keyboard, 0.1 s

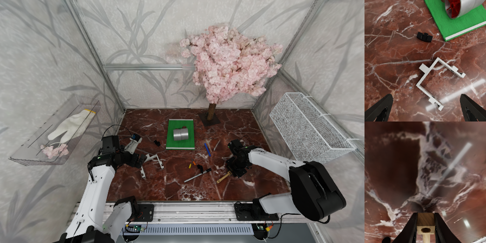R 284 774 249, -9 100 -5, 51 1 -86, 21. L -245 644 303, 24 82 52, 91 0 -42, 96. Camera 797, 0 77 64, 100 0 0

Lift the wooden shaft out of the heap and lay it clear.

R> x21
